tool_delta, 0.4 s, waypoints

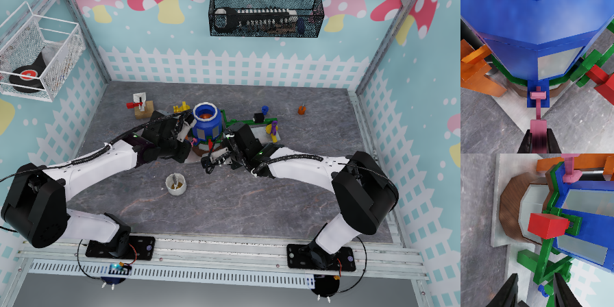R -4 718 509, -38 64 67, -27 -77 58, 32. L -137 721 511, 36 75 55, 83 0 -55, 13. Camera 845, 1 83 56, 100 -1 0

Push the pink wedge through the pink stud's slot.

R500500500500500501501 L503499506498505500496
